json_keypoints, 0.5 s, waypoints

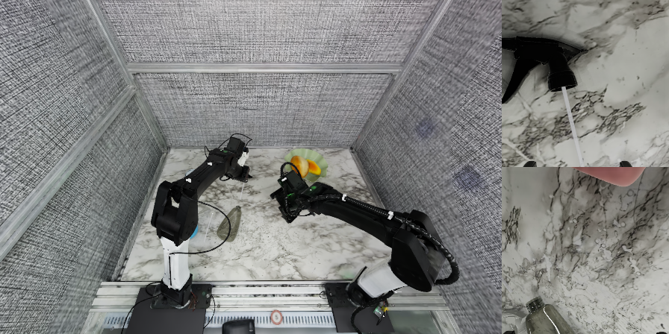R 295 -51 109, 30 32 -90, -73 -53 -43, 81. L 448 105 119, 34 -24 -91, -39 -92 10, 47. Camera -55 65 796, 64 0 -77, -1 -100 0
{"right": {"points": [259.4, -89.6, 216.4, 331.8, -24.4, 130.2, 258.5, -77.8, 86.9]}, "left": {"points": [406.5, 133.9, 227.8, 434.9, 74.2, 122.2, 460.7, 135.4, 115.7]}}

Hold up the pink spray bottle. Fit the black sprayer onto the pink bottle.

{"right": {"points": [307.6, -156.5, 219.8, 370.2, -97.7, 122.3, 286.1, -141.8, 92.5]}, "left": {"points": [427.0, 114.7, 215.9, 452.5, 72.4, 101.6, 470.0, 136.5, 101.1]}}
